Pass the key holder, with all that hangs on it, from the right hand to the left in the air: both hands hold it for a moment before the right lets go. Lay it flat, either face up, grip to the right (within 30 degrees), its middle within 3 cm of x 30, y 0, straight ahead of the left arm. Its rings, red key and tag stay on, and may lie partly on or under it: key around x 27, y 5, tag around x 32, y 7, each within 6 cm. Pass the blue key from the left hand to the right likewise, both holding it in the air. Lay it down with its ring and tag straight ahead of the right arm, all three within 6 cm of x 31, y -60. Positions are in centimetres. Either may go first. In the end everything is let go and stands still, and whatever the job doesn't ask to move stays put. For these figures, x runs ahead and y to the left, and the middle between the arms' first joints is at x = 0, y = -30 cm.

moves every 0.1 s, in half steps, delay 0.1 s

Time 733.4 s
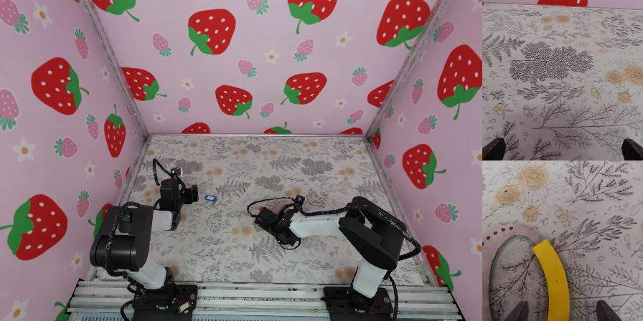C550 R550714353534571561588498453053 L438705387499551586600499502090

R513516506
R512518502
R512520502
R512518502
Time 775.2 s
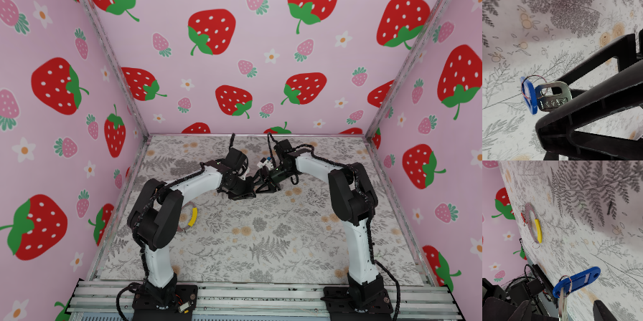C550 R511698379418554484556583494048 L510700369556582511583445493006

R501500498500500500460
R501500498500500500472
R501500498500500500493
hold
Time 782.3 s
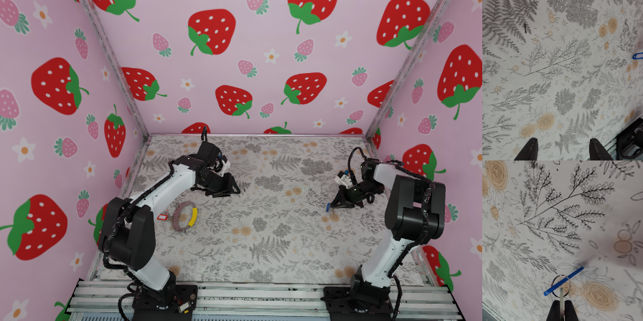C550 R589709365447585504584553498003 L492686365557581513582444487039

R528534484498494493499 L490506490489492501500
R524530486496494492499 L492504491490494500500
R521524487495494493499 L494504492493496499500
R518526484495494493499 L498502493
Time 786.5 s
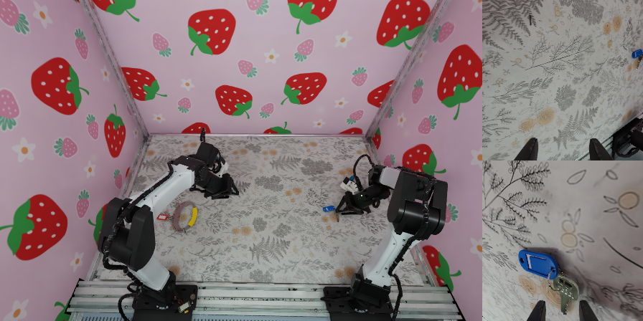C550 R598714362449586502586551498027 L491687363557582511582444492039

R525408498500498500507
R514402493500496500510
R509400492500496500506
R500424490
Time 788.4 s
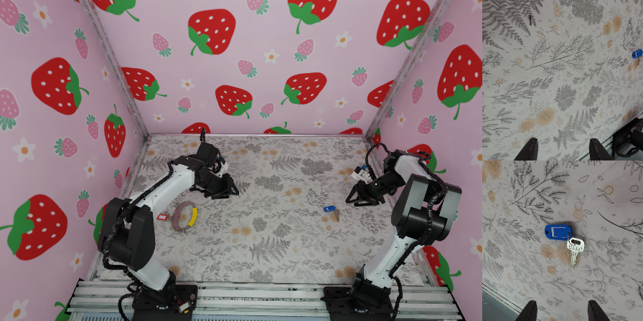C550 R602698362449586500586551499040 L491687363557582511582444492039

R500488503
R500490503
R500488503
R500490503
R500490503
R500490503
R500490503
R500490503
R500490503
R500492503
R500494503
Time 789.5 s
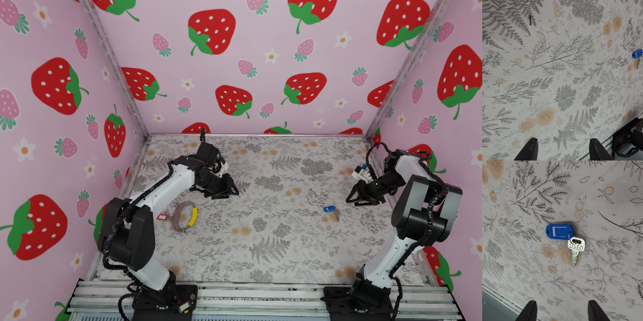C550 R602697362449586501586551499040 L491687363557582511582444492039

R500496503
hold
hold
hold
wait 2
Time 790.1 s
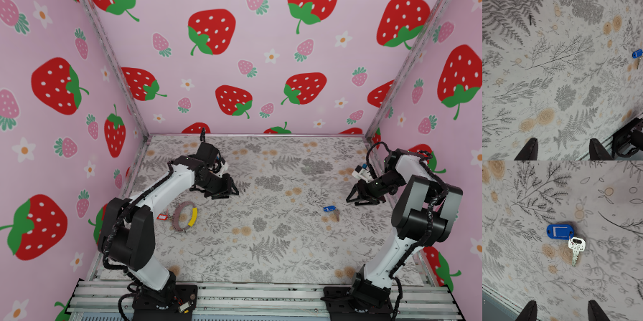C550 R602697362449586501586551500040 L491687363557582511582444492039

hold
hold
hold
hold
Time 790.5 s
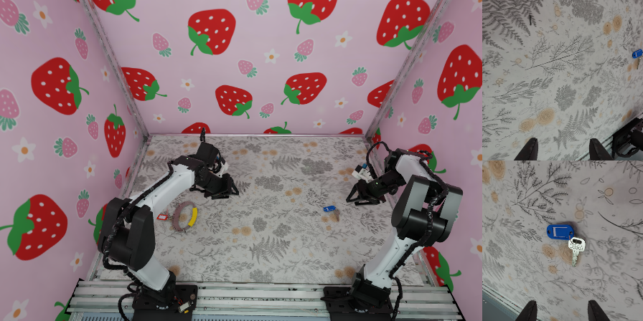C550 R602697362449586501586551500040 L491687363557582511582444492039

hold
hold
hold
hold
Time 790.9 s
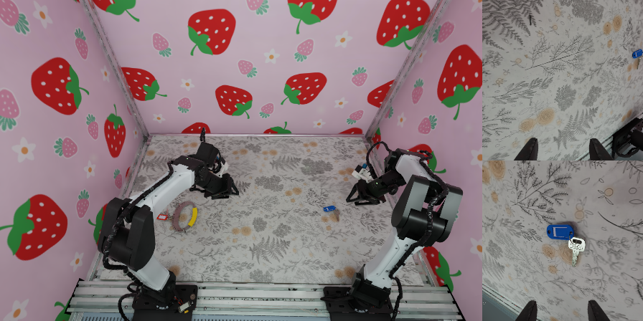C550 R602697362449586501586551500040 L491687363557582511582444492039

done
